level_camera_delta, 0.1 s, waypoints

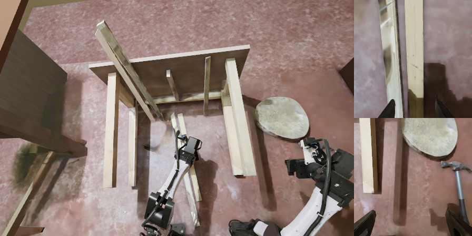R 384 838 143, 0 87 48, 100 -1 3, 92. L -84 1075 237, -6 96 29, 98 1 19, 47. Camera 1150, -13 91 40, 99 14 0

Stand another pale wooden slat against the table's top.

R500500500500500500500 L505522494493500499499
